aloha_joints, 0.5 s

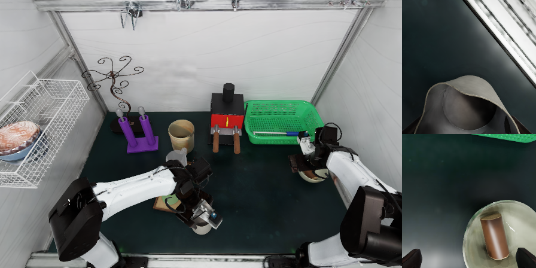R joints -15 88 59 -35 0 -20, 355 -393 99, 43 -11 -89, 7 -98 16, 93. L joints -51 95 66 -56 24 78, 143 24 86, -26 -33 -91, -76 64 -1, 73. Camera -78 14 792, 65 1 -76, 1 -100 -1
[-0.887, 1.661, 1.154, -0.972, 0.425, 1.365, 0.77, -0.262, 1.532, 1.038, -0.614, 0.003, -0.353, 0.99]

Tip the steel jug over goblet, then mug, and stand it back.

[-0.890, 1.653, 1.129, -0.944, 0.414, 1.362, 0.33, -0.262, 1.532, 1.038, -0.614, 0.003, -0.353, 1.00]
